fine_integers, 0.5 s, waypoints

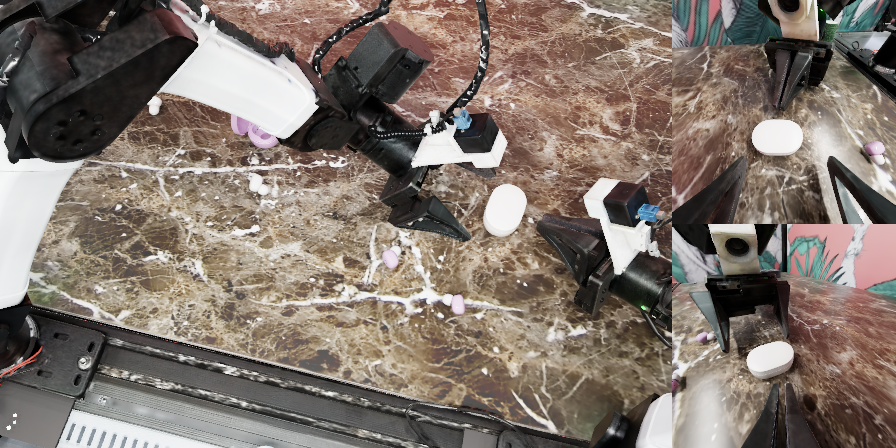R 256 -228 25, 47 84 -28, 86 -50 -4, 5. L 268 -138 28, -17 -86 -47, -98 18 3, 83. Camera -94 -70 700, 40 10 -91, 23 -97 0
25619,-22801,2519,-18441,-10252,-13515,539,26772,-13783,2849,14047,-16523,8018,8332

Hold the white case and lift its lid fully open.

25674,-22171,2719,-18169,-10414,-13902,544,27237,-15728,1849,13997,-16321,8482,8236
